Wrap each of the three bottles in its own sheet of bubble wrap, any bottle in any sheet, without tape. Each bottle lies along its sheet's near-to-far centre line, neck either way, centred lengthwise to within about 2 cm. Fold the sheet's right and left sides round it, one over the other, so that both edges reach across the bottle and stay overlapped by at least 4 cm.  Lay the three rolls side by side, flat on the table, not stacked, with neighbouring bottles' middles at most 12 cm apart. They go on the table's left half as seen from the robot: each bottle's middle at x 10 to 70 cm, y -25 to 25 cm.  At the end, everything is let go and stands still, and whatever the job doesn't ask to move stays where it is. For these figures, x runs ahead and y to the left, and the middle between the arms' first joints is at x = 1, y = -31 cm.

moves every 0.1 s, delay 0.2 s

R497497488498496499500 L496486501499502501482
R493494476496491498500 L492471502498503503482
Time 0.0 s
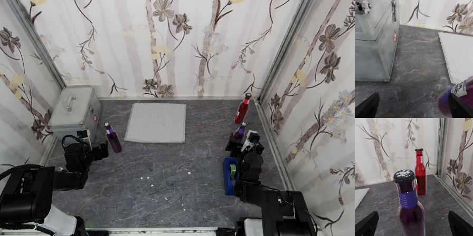C551 R574682373515508599598509485095 L408704379501541591599487505094

R490492471495489497500 L491461503499505503490
R485497473493487496500 L494454506499507504494
R479510477488485496500 L499462504495509503495
R476517478485484496500 L502468503492509503500
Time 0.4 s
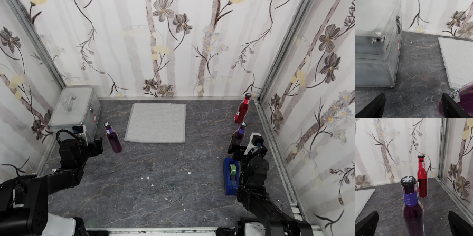C551 R573675366509505599599508491095 L406695380501540592599489504076

R473517480486484496500 L505466503492510502500
R470514484486484496500 L507463503492510502500
R467510487488484496500 L508462503492510502500
R474504492491488497500 L507473500493508502500
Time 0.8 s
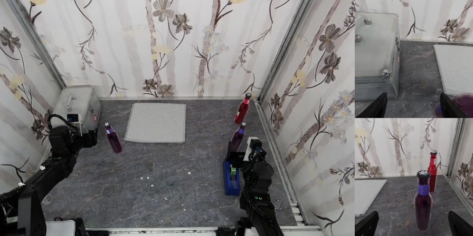C551 R567675359496512599600504503095 L405681383506543590600492498072

R472499491493487496500 L511475501493507502500
R469496489493486495500 L516476503493507502500
R468492488495485495500 L517472507495507502500
R478491492497490496500 L526478513496505502500
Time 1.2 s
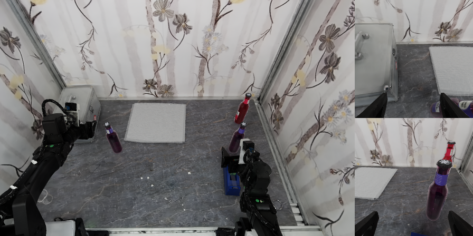C551 R559678356484522596599502516095 L406671385510547587599493493072

R489494496499495497500 L533493515494502502500
R495497498499497498500 L535501516493500501500
R497495500 L533502518494497501500
R498492500 L530498520496494501500
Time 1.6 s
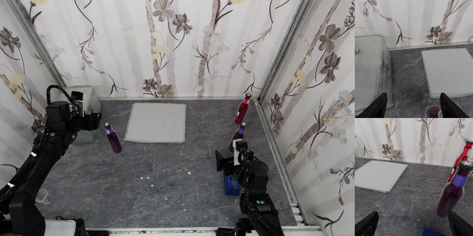C551 R553677353476526593597500525095 L416663390515550585599495485072

R498491501 L531497521497492502500
R498491501 L522497516498493501500
R498493501 L520499516498493501505
R499495500 L522500518498492501505
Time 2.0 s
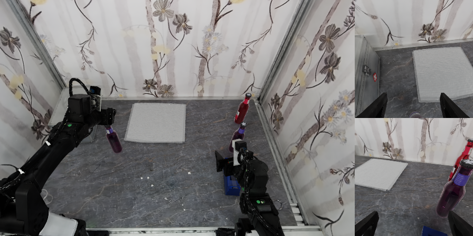C551 R553677353475527593597500526095 L430664395515554583599496485072

R499498500 L529500523498492502500
L524500517499494501500
L521506516497494501500
L519512518495494501500
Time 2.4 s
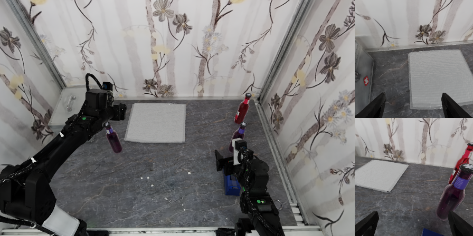C551 R552675353475526593596499527095 L439664401511556582599497489076

L522514522495494502500
L524524520493495502500
L522532517491496502500
L518535518490496502500
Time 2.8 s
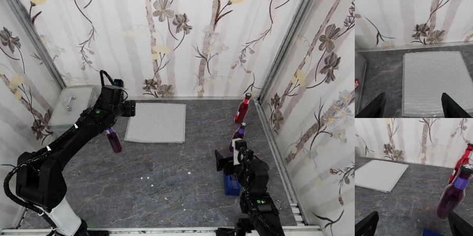C551 R552675353475526593596499527095 L447668407508559580600498492076

L510526513493496501500
L510527512493496501500
L512528512492497501500
L517533517491497501500
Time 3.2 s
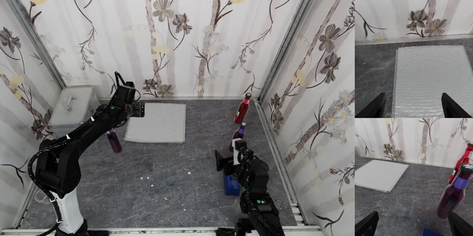C551 R552675353475526593596499527095 L453679412506567574600498494076

L513529512492498502500
L512534510491498502500
L513534510491498502500
L516535515491498501500
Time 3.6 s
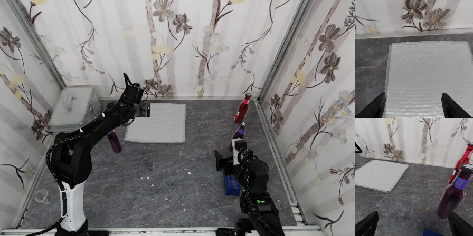C551 R552675353474526593596499527095 L458687416505572569600499495076

L513532510491498502500
L511531506491498502500
L509526504492498502500
L509523505493498501500
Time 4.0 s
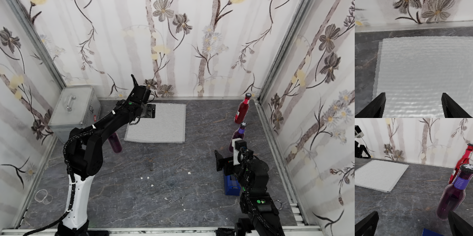C551 R552675353474526593596499527095 L463697421503577564600499496076

L508522504493499501500
L506522502493499501500
L505519500494499501500
L505518499494499501500
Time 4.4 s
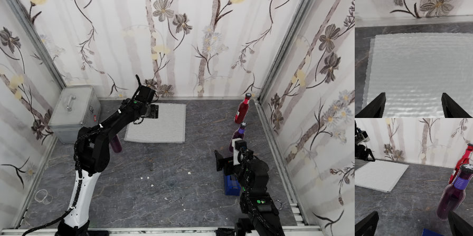C551 R552675353474526593596499527095 L465701424502580560600500497076

L505516499495500501500
L506516500495500501500
L506517500495500501500
L504516499495500500500
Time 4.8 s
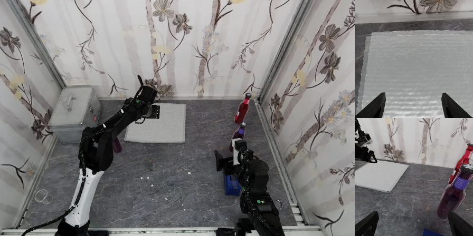C551 R552675353474526593596499527095 L466704425501581558600500497076

L503514497496500500500
L502511496496500500500
L502510497497500500500
L502510497497500500500
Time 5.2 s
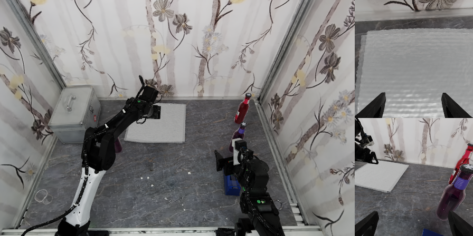C551 R552675353474526593596499527095 L467706425501582557600500497076

L502509498
L502508498
L501506498
L501503499
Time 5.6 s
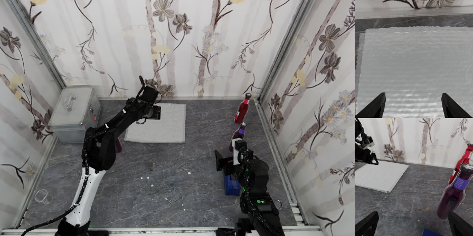C551 R552675353474525593596499527095 L468707425501583556600500497076

hold
hold
hold
L500514498499500500500
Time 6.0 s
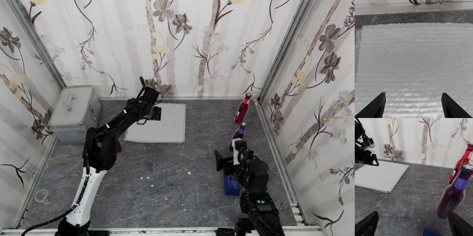C551 R552675353474525593596499527095 L468709424501584554600500497076

L500529496497500501500
L500533495497500501500
L501537491497500501500
L501536489498500500500
L503526483499500499500
L504514478499499499500
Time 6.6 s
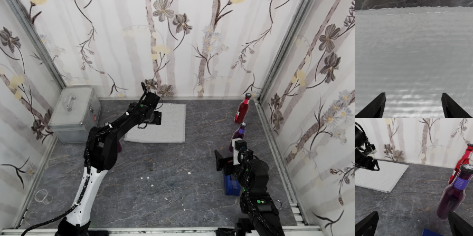C551 R552675353474525593596499527095 L468718422500586551600501497076

L502514463495499501500
L503513453492499501500
L502514446490500501500
L500514444489499501500
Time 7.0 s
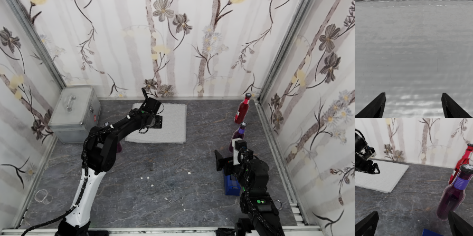C551 R552675353474525593596499527095 L469720419501584555600500498076

L498514444489499501500
L497514444489498501500
L497514443488498501500
L497515443488498501500
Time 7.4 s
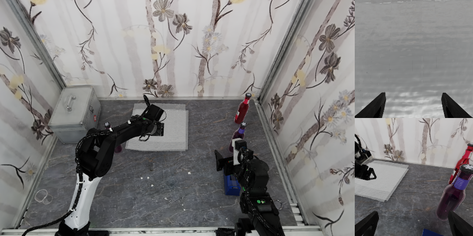C551 R552675353474525593596499527095 L472720406501585552600500498076

L497515442488498501500
L497515441488498501500
L496515441487498501500
L496515441487498501500
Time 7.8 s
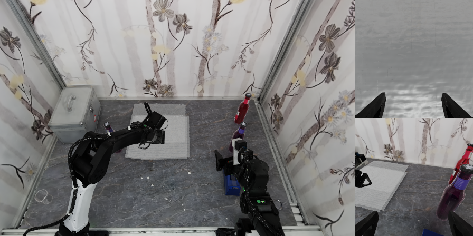C551 R552675353474525593596499527095 L473720394501587549600500499076

L495515441487498501500
L494514439487498502500
L493514439487498502500
L492514439487498502500
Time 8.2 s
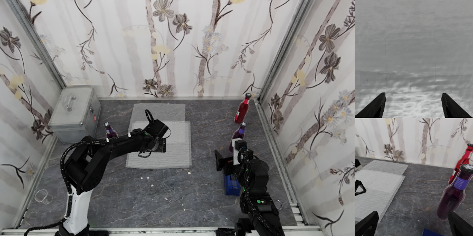C551 R552675353474525593596499527095 L475720382501589546600499499076

L491514439487497502500
L491515439486497502500
L490515438486497502500
L490515438486497503500
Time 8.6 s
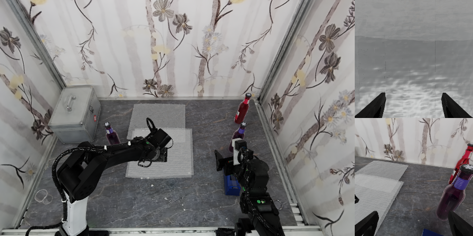C551 R552675353474525593596499527095 L477720369502591542600499499076

L489515437486497503500
L489515437486497503500
L487515440486497503500
L486515445486497504500
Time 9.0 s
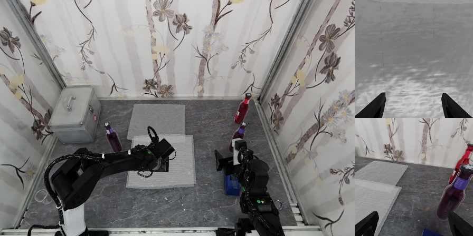C551 R552675353474525593596499527095 L480720356502592539600498500076

L484515451487497504500
L483515461488497504500
L482515463488497504500
L482515466488498505500
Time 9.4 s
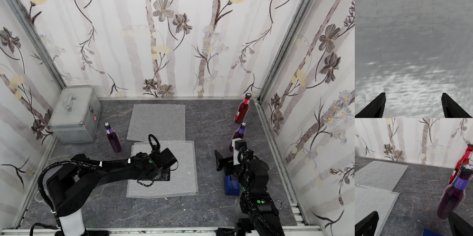C551 R552675353474525593596499527095 L481721346503593536600497500076

L482515465488498505500
L483515465489499505500
L482514466489499505500
L482515466489499505500
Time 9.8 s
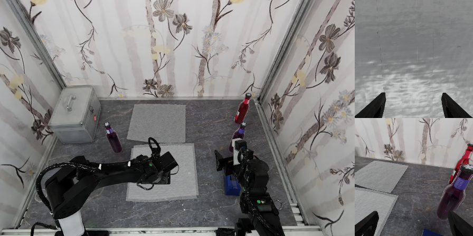C551 R552675353474525593596499527095 L482721343503594534600496502076

L481515468489499505500
L481515470489499505500
L481515472489499505500
L481514474490499505500
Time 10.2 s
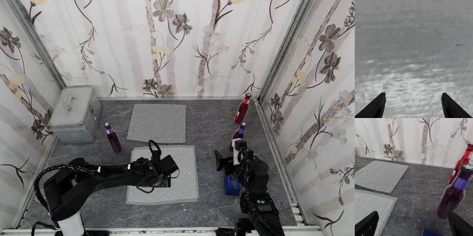C551 R552675353474525593596499527095 L482721339503594533600496501076

L481514475490499505500
L481514476490499505500
L481515477490499506500
L481515477490499506500
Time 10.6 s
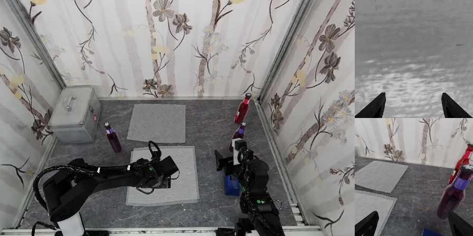C551 R552675353474525593596499527095 L482721338503594533600496502076

L481514477490499506500
L481514477490499506500
R486503501 L483504479490500506500
R471506503501498501500 L486494482490500506500
R461509504 L489484485490500505500
R478509506500503501500 L492483490493499504500
R482505508501506501500 L490478496496499503500
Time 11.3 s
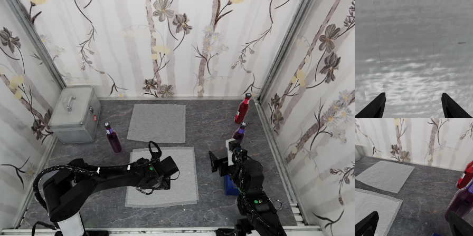C551 R544676352468525591594498534095 L481720336502596528600498502076

R481501510503507502500 L485477498497499503500
R468503509503504502500 L482473499497499502500
R479502508502505502500 L485474500
R481498509504506503500 L474476502498500500500
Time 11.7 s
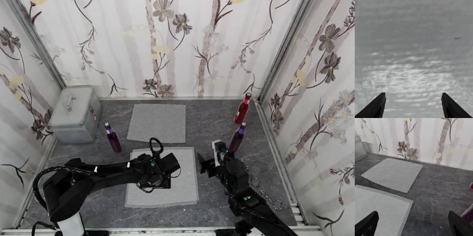C551 R533680353465527590593498537095 L481716335499597523600500502076

R477493510506506504500 L462480501
R465495510505503504500 L451482500496501501500
R474494509504504504500 L458488496496502502500
R476488511505504505500 L458490494496503503500
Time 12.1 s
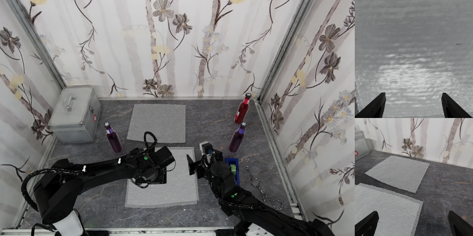C551 R523685353465529589593496538095 L476710337501598522600498505076

R472483512507504507500 L456493494495503503500
R463490512505502505500 L448492493494503502500
R470493509504502505500 L456492495496502502500
R471492509504503505500 L458492493496503501494
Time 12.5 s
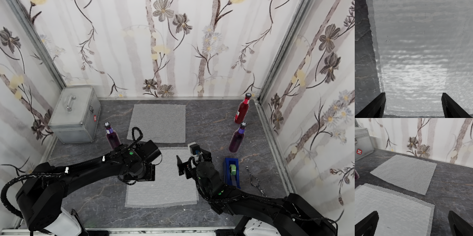C551 R512687355464528589592496539095 L464708338500598518600499506076

R469493510504503505500 L457493492495504501494
R461496510504502504500 L450493492494504501500
R470497509503502504500 L457493492495503502500
R471497508503502504500 L460493490495505501500
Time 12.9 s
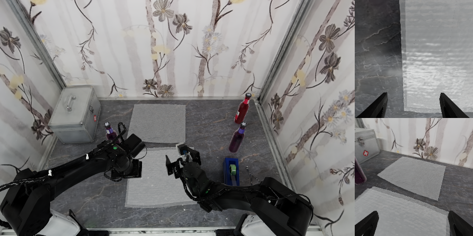C551 R501688356462526589591496541095 L451705339500599515600499508071

R469498509503502504500 L458494489494505501500
R461501509502501504500 L452493490493504501500
R469501507501501503500 L460494489494504501500
R470501507501501503500 L463494488494506501493
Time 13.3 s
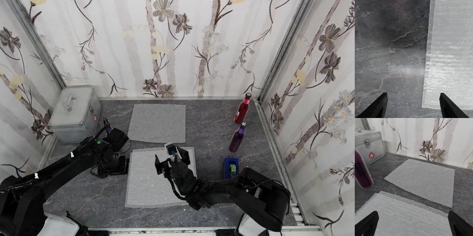C551 R490689357460524588591496542095 L439703340500599512600499509071

R468502508501501502500 L462493489495506500493
R460506508501501502500 L456490491495505500500
R468507506 L464490492497504500500
R470507505501501501500 L466488493497506500500
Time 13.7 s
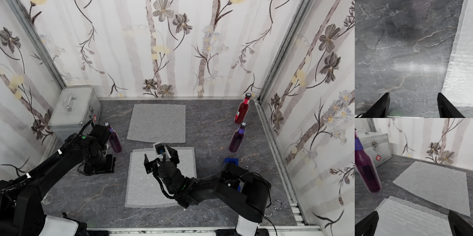C551 R478690359458522588590497544095 L426703340499600506599500510065

R468507507501501501500 L465488494497506499500
R461508508501500501500 L458487495496505499500
R468508506 L466491494496504499500
R469510505500500500500 L483496492495506499500
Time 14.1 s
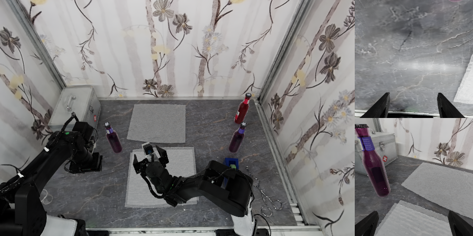C551 R467692360456521587589498546095 L413700340499600504599501511065

R467512506500500499500 L497498490496506499500
R462514506 L501498491497505499500
R470515504499500498500 L501497492498503499500
R476516503499500497500 L501497493
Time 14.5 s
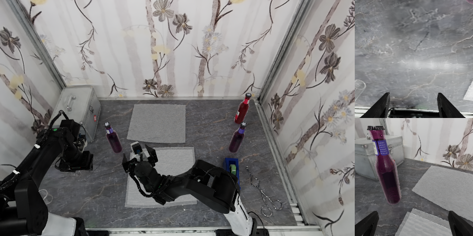C551 R455693361453518586588500548095 L406699340499600501600501510065

R480515504499501497500 L501498494
R480515505499501497500 L501498495
R483515503499501496500 L501498497
R486515502499501496500 L501498498
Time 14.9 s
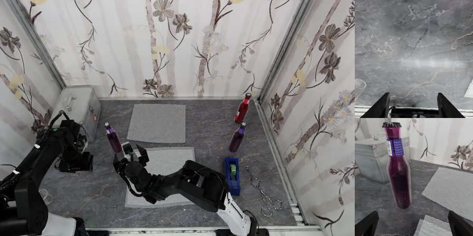C551 R446695362452517586587500549095 L406699339499600499600501508065

R489515503499501496500 L500498499
R491515503499501496500 L500498500
R492514503499501496500
R491514502499501496500
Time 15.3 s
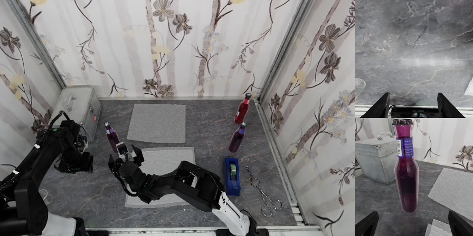C551 R441695362451517585587500550095 L406699339500600499600500507065

R490514502499501496500
R493514502499501496500
R497514501499501496500
R499513502499501496500
